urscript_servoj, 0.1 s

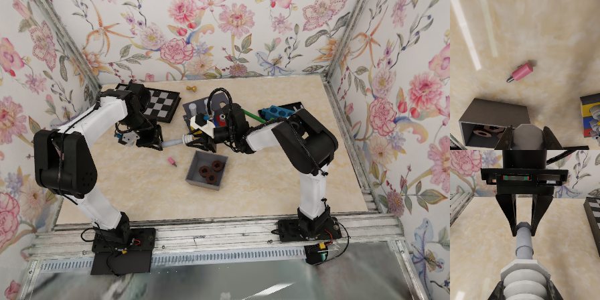R joints 36 111 54 37 -50 -17, 300 78 144, 4 98 -22, 100 -4 1, 35. L joints -12 98 76 -65 15 -102, 302 190 119, 0 -26 -97, 100 -1 0, 27. Camera -183 -39 834, 53 0 -85, -5 -100 -3
servoj([0.6354, 1.9312, 0.9489, 0.6394, -0.8646, -0.2915]) # right
rq_move(160) # right
servoj([-0.2163, 1.7102, 1.3345, -1.1351, 0.2609, -1.7838]) # left
rq_move(181) # left

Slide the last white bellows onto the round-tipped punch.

servoj([0.6714, 2.0052, 1.0244, 0.6382, -0.8646, -0.2917]) # right
rq_move(255) # right
servoj([-0.2163, 1.7102, 1.3345, -1.1353, 0.2600, -1.7840]) # left
rq_move(255) # left
